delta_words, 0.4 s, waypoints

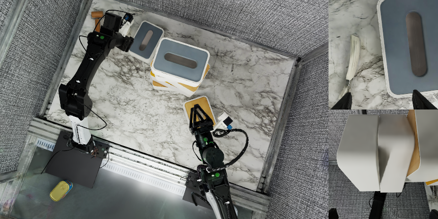R 115 863 91, -27 1 96, -1 100 -1, 93. L -177 1066 443, 24 88 40, 85 1 -53, 65. Camera 1199, 0 99 10, 100 0 0

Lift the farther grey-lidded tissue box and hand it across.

R left 19 down 54 near 13 tipaway 2 ccw 12 open 1 L right 42 down 20 away 38 tipaway 4 ccw 5 tipright 3 open 1
